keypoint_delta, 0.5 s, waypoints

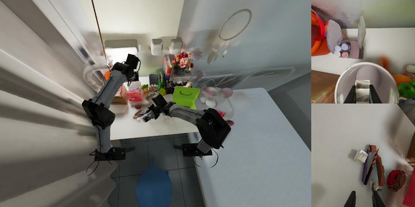R -61 667 209, -71 70 -6, -52 -47 72, 25. L -173 549 466, -16 84 52, 99 11 12, 18. Camera 730, 2 91 42, 100 -2 0

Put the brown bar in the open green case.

R497497501496497504501501497 L501494503484494505520499510
